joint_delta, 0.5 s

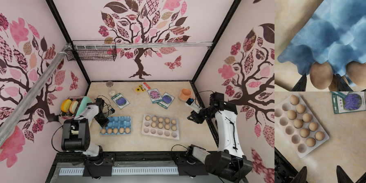R joints -21 64 67 -80 -25 -62, 211 -308 221, 33 34 -88, 70 -71 -1, 49. L joints 1 87 51 -54 1 46, 236 310 55, -1 0 -100, -70 -71 1, 50. Camera -131 43 888, 64 0 -77, -1 -100 -1

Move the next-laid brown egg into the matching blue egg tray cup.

R500500500500500500499 L472364470501501500499
